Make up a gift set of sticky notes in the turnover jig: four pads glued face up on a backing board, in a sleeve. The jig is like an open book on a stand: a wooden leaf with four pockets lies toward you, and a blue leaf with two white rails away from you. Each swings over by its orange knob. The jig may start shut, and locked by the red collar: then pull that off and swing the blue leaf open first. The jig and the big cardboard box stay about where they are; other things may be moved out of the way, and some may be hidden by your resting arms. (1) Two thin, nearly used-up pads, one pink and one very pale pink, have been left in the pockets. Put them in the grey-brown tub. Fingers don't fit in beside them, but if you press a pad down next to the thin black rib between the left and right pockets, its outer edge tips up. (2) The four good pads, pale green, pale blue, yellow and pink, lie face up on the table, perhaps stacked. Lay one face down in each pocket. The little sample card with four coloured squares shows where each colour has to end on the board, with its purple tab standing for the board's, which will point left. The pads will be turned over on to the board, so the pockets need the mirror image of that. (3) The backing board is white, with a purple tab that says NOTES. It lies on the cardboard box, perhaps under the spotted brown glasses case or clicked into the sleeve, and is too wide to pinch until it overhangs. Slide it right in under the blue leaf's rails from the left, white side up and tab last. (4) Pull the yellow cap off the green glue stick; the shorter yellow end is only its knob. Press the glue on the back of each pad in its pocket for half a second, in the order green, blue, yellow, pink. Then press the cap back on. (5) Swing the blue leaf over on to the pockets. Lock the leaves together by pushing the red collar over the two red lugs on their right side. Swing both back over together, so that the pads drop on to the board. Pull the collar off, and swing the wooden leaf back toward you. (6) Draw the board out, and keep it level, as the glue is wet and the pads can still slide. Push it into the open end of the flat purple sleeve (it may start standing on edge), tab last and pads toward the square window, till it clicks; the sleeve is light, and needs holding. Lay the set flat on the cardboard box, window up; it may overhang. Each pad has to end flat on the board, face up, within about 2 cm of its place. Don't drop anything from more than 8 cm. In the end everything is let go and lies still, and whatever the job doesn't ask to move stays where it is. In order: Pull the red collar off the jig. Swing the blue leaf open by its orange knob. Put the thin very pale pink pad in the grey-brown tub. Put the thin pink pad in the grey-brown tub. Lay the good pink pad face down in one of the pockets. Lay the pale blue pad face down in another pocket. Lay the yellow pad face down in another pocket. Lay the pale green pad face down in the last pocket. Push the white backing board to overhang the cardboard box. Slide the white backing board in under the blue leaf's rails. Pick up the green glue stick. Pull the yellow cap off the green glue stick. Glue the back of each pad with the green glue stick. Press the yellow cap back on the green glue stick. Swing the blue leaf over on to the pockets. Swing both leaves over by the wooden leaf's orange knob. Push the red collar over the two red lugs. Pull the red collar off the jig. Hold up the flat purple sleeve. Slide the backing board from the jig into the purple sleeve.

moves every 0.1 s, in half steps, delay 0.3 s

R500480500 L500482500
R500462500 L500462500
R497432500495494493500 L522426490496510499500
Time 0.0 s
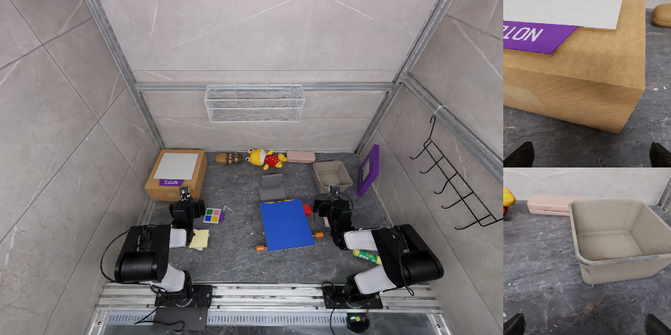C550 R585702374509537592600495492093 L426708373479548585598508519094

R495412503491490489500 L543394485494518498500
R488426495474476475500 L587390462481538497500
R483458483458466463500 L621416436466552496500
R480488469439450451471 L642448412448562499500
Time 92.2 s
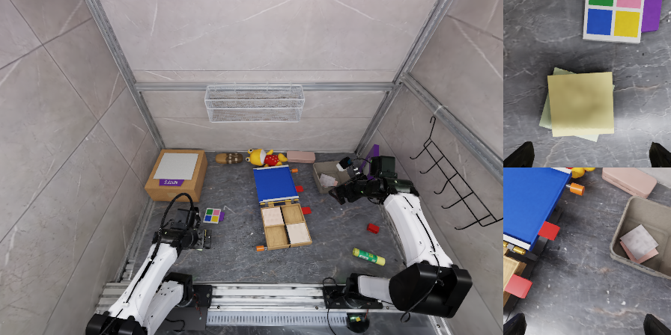C550 R585668363469577556588500548092 L444707328504593535600498495093

L493504496
L496502499
hold
hold
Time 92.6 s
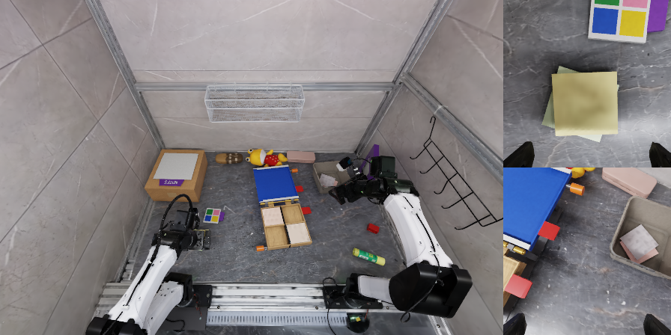C550 R585668363469577556588500548092 L443708328502593536600499496093

hold
hold
L498518511500496500500
L494536522501490499500
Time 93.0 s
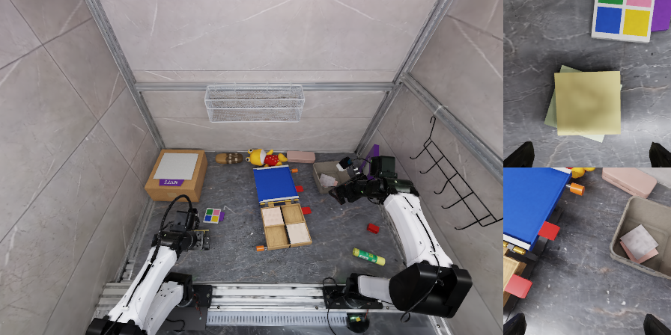C550 R585668363469577556588500548092 L442708328501593537600500497093

L495554527501492499500
L496560531
L499544534
L502528534508500499500
L503510530511500499500
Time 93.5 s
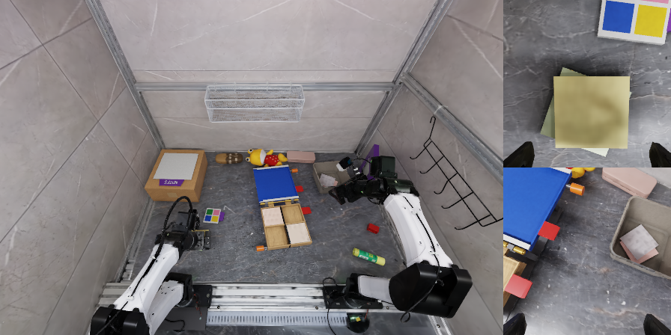C550 R585668363469577556588500548092 L441715329500594535600500501093

L504504522508502499500
L502504513
L502502507
L501504501
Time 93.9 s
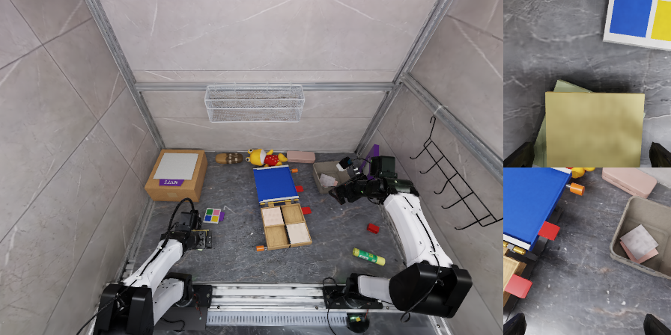C550 R585668363469577556588500548092 L441720332500593536600500502093

hold
L501504499
L500504497
hold
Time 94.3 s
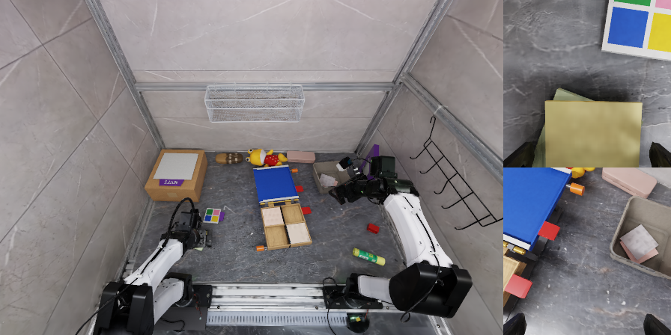C550 R585668363469577556588500548092 L441720334500593538600500502093

hold
hold
hold
hold
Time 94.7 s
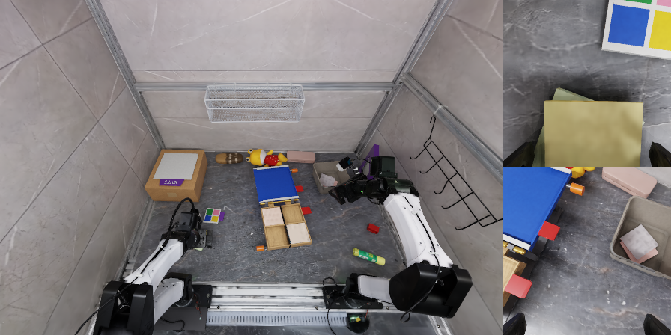C550 R585668363469577556588500548092 L441721334500593537600500502093

L501502499
hold
hold
L503502500500500500460
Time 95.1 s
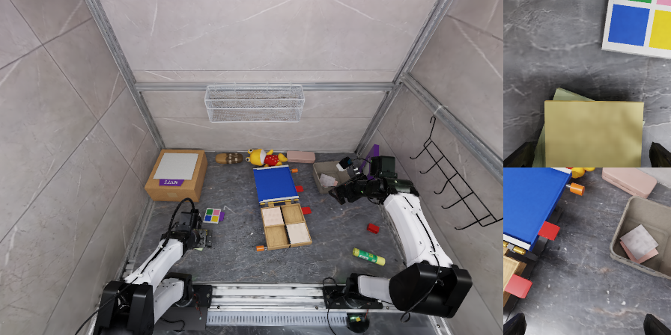C550 R585668363469577556588500548092 L441721334500593537600500501093

L503502500500500500460
L501500499499500499460
L500500500499498499460
L501490499499500499460
L501478499
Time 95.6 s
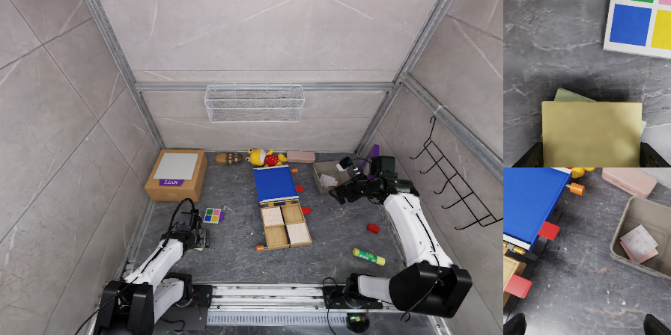C550 R585668363469577556588500548092 L441721334499593537600501501076

L501444499
L500410500
L502406507
L501426499
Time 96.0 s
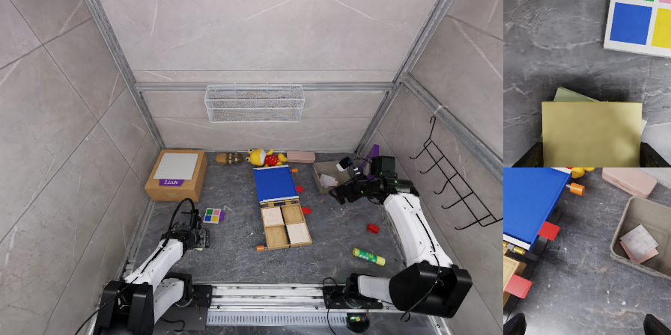C550 R585668363469577556588500548092 L441721333499593537600501501076

L500466484
L500486482493500499490
L502486491
L503482500
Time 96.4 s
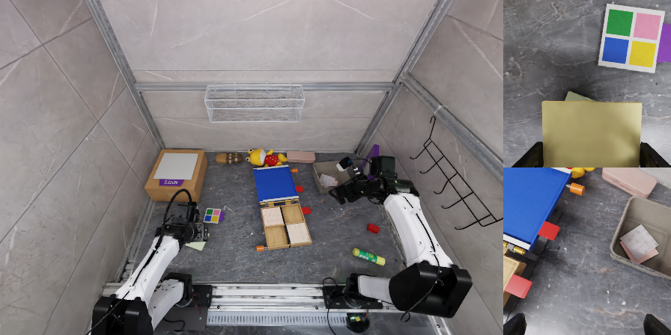C550 R585668363469577556588500548092 L441709336499592540600500501076

L502480504
L503480505
L502482507
L503488505
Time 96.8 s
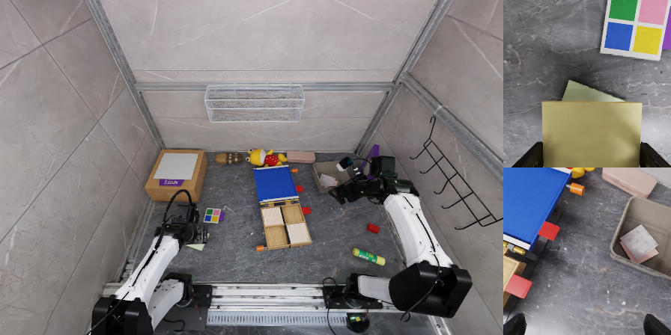C550 R585668363469577556588500548092 L441709333499594535600501501076

L501494501
hold
hold
hold
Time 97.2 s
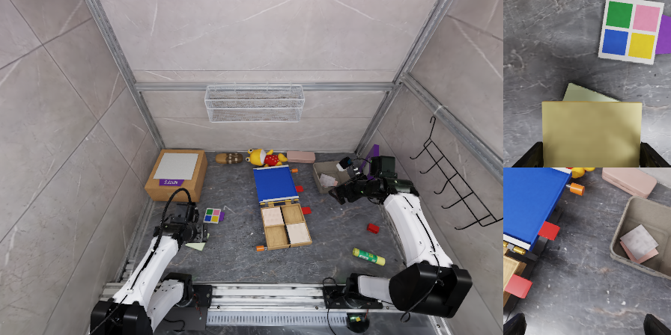C550 R585668363469577556588500548092 L441707334499593537600500501076

hold
R482498503503506505500 L512492511499494492490
R465496506505510512500 L522484520497490482490
R416490516513522533500 L552462544490478457490
R384480531522534551500 L576450559483468437490
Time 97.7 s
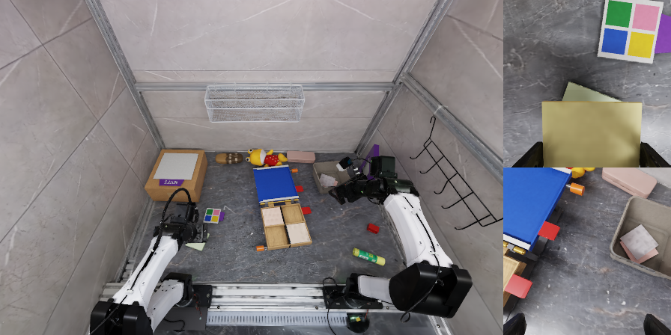C550 R585668363469577556588500548092 L441707333500593537600500501076

R358474543521540572500 L598438571473460422490
R353460557522544586500 L609434570464456414490
R354448568516544600500 L613432565452454409490
R350440570512538610500 L616432560444454410490
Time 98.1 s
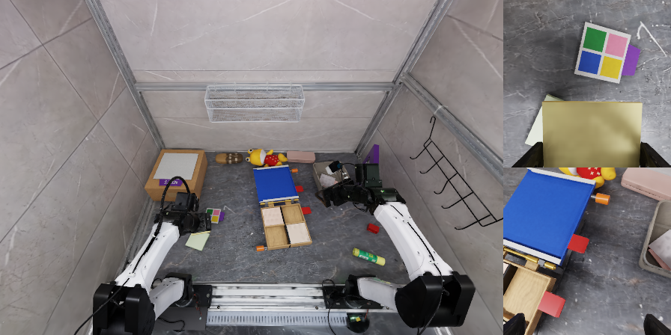C550 R572671361462572558588510546092 L447701340511593535598485509076

R353434570507530616500 L615432557434456412490
R355434567500520618500 L615430554427460414490
R361428561493510619500 L615430551418464417490
R363420555490500620500 L615428548411468419490
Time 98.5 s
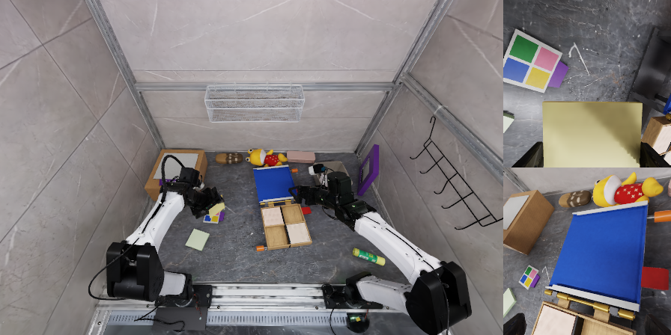C550 R542672365442549565580551533092 L464687357545586525576448539076

R378418544490492611500 L616426547406472422490
R390418534491486601500 L613424547401476425490
R425408524498490578500 L602432539404484434490
R454404518506494559500 L588440533407488442490
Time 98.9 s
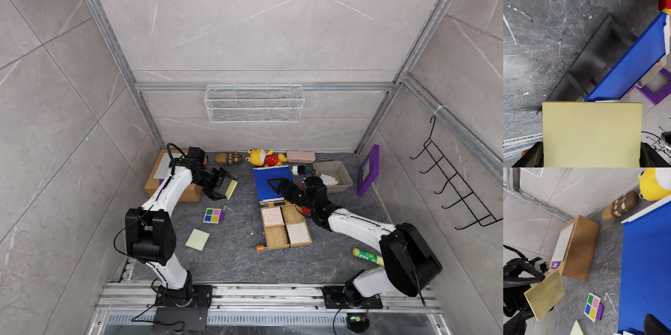C550 R522672372428526565551583522092 L478677369569571513547441566076

R482416511512498538500 L560462513427494459490
R494438510513500525500 L538478499444498472490
R496462510509502514500 L521492489462500482490
R496474510508502509500 L512502489475500489490
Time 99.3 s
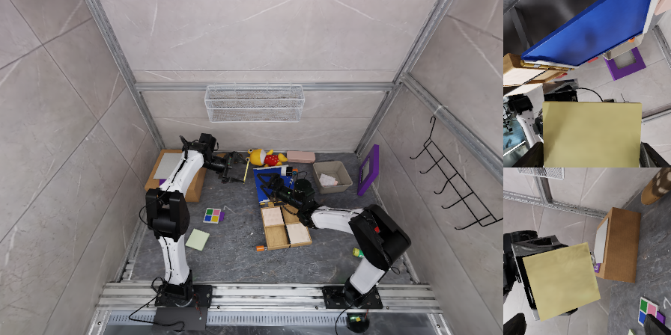C550 R507668375419503559514598514092 L495664381589545498521463591076

R496478510507502507500 L508510491481502491490
R498478511509504508500 L507512493484502494490
R499480510509504505500 L507514493487504494490
R499486507506504502500 L508514494488502495490
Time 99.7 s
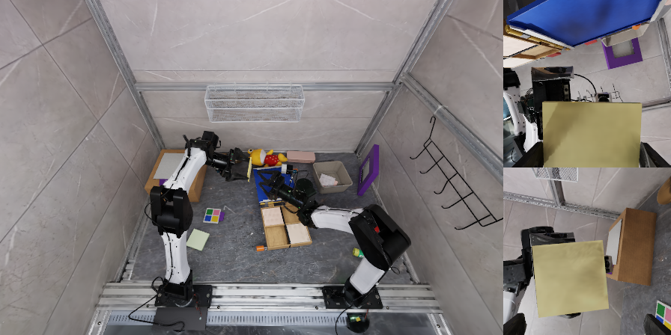C550 R507665375419498558508599515092 L498661381592538494516474595075

R499492504 L507516495490502496490
R500496503 L505514497491502498490
L503512497
R501504501 L501510499
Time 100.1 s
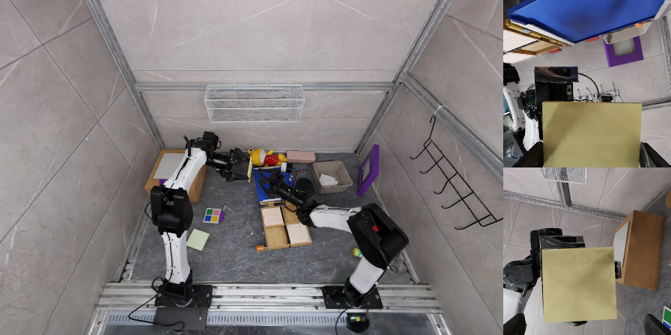C550 R506662376419494558505598518092 L498661381593536493516477596075

R501504501 L500504497
hold
hold
hold
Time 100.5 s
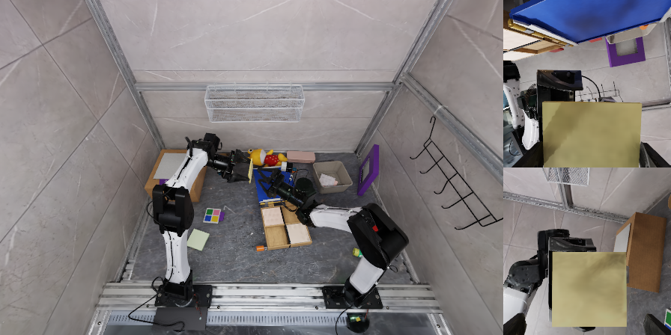C550 R506662376420493559505598519092 L499662381593535491517480597075

hold
hold
hold
L504498498
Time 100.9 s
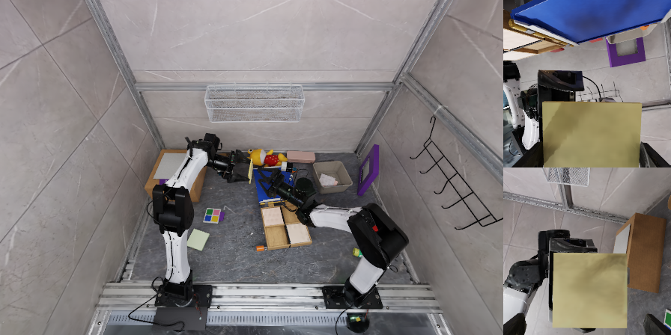C550 R506662376420493559505598519092 L499663381593535491517480597075

L508498494501502501490
L519498488501506501490
L526494483503508500490
L531494480503510500490
L533494478503510500490
L525494484503508500490
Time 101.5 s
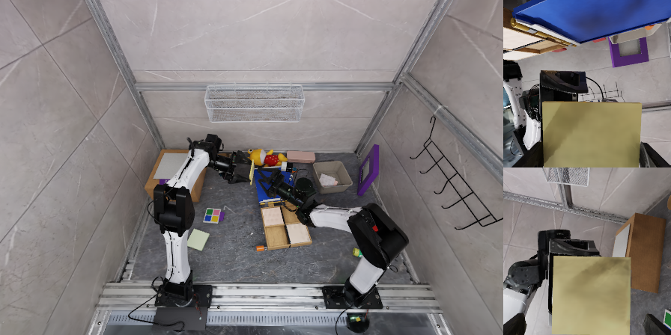C550 R506662376420493559506598519092 L501663379593535489519481596075

L516494491503504500490
L507494498
L501494501
L499494501
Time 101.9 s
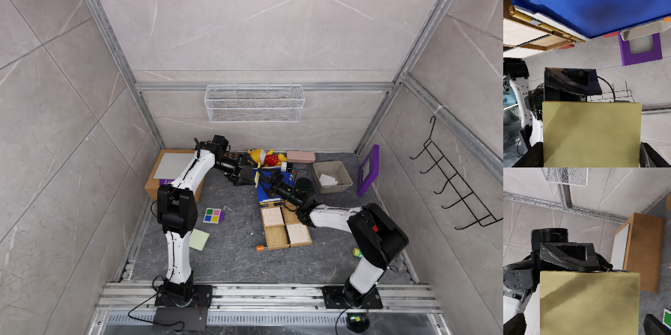C550 R506662376420494559506598519092 L506663375592535484524481595075

L500494503
L500492503
L500492503
L500492503
L499494501
L499494501
L499494501
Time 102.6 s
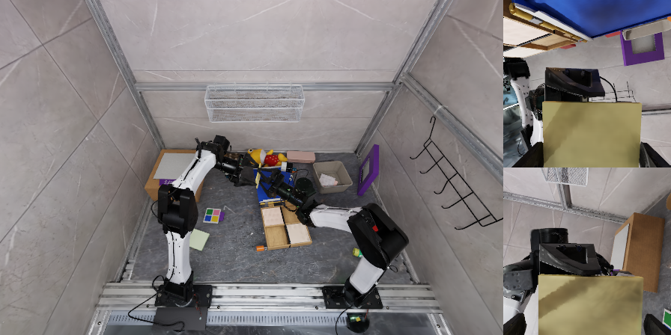C550 R506662376420494559506598519092 L506663375592535483524482595075

L500494500
L499494499
L499494499
R500500500499500501460 L499494499
R500500500499500501460 L499494499
R500496500501500501460
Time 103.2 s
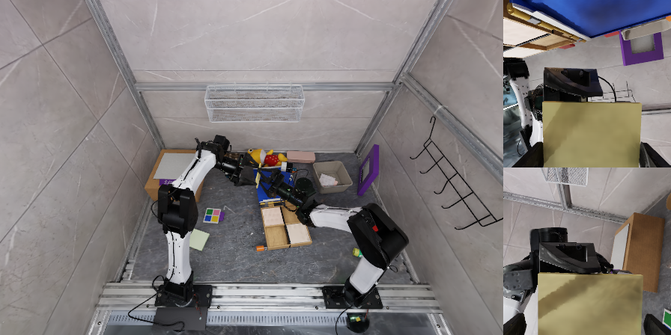C550 R506662376420494559506598519092 L506663375592535483524481595075

R500496500501498501460
R500494500501498501460 L497498500501500501520
R499494499 L497498500501500501520
R497494497 L499498499501500501518
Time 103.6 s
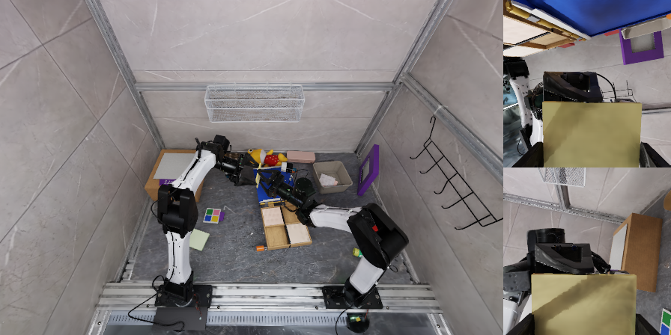C550 R506663376420495560507598518075 L507663375592535483524481595075

R499494499
R500496500 L487494502
R500496500 L476490506
R509498492 L449488506506502502500
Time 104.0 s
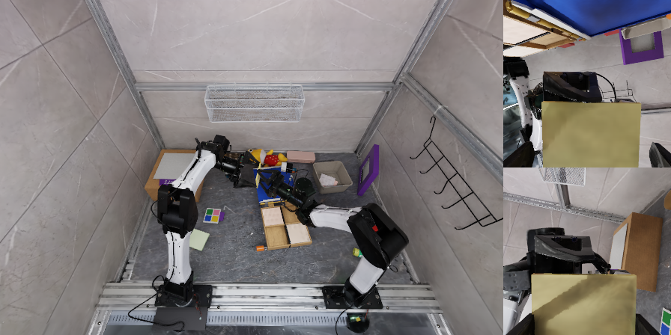C550 R506663376420495559507598518075 L507663375592535483524481595093

R519500485 L423492509507500504500
R527504457486502480490 L407530490523504513500
R536502433474504461490 L406572470537510522500
R540500410465504437490 L413602442557518532500
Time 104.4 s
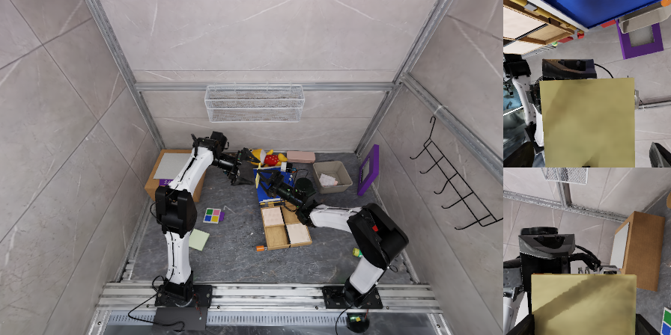C550 R506663375419494558506598519075 L503656375592535485525474593093

R539526398458502418490 L415592427580526539500
R535576397450498397490 L412584427598532544500
R542618395445496382490 L409584440605536547500
R555640386447490370490 L406598449600540553500
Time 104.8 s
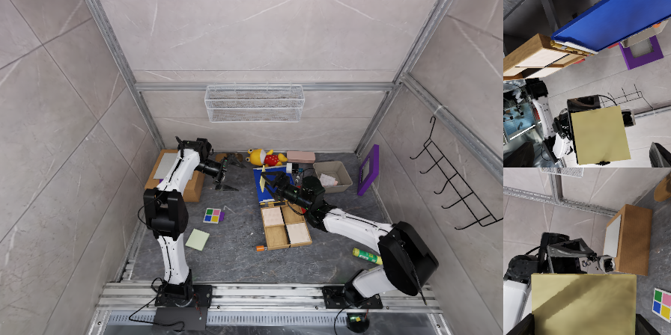C550 R510655366419508558519597512075 L488665369588546489531462587093

R570638375454484365490 L402608454594544559500
R579636375462476365490 L399608454590548564500
R586642379466472366490 L396606451586550568500
R592636387471468373490 L393602448580554573500
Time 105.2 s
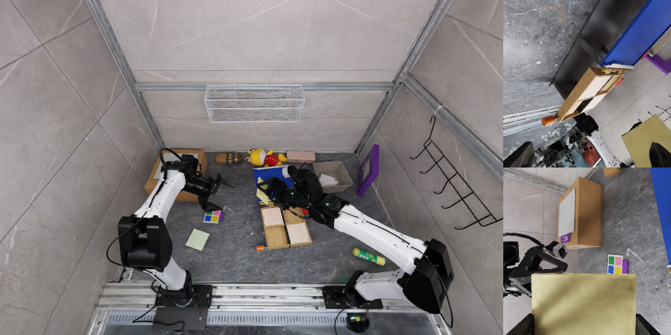C550 R510658355427545551552585499075 L476673355577564501550438561093

R594616397477466381490 L392600447573556578500
R587580422486472405490 L389602447565558584500
R576552444490478427490 L386602445555560589500
R565526469496488451490 L395590453543556584500
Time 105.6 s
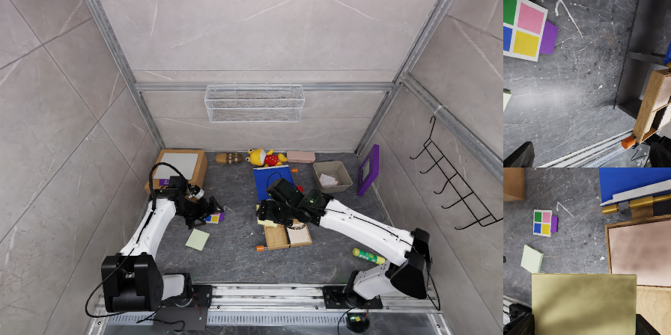C550 R513676335463588530592538502075 L460689341554582518581443515093

R551510484499494467490 L405578459533550577500
R541504490501496477490 L432554480520536555500
R534502492500498482490 L454536491511524539500
R531502492499498483490 L473520506504514522500
